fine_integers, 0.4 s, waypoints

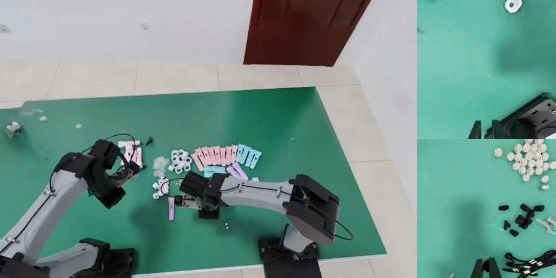R 143 -39 55, 6 12 -99, 99 -13 5, 8. L 171 255 145, -1 0 -100, -71 -70 1, 12. Camera -85 -31 900, 52 -3 -85, -7 -100 0
14314,-3911,5455,-23109,-20423,-1961,771,17092,25535,14545,28975,-12066,-149,1176

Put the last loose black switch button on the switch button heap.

18038,-667,4528,-24349,-19297,-1241,112,17108,25523,14546,28972,-12066,-135,1168
